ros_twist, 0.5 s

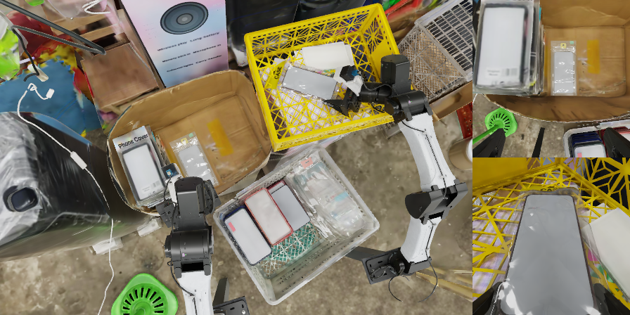R 571 -212 925, 52 66 -54, 80 -60 2, 83. L 382 267 1010, 50 10 -86, 17 -99 -1, 93. Camera 279 167 1857, 18 -5 -98, -28 -96 0

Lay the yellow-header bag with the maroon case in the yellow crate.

right_twist: {linear: {x: 0.000, y: -0.001, z: -0.001}, angular: {x: 0.00, y: 0.00, z: -0.01}}
right_gripper: {position: 0.072}
left_twist: {linear: {x: 0.000, y: 0.000, z: 0.000}, angular: {x: 0.00, y: 0.00, z: 0.00}}
left_gripper: {position: 0.095}
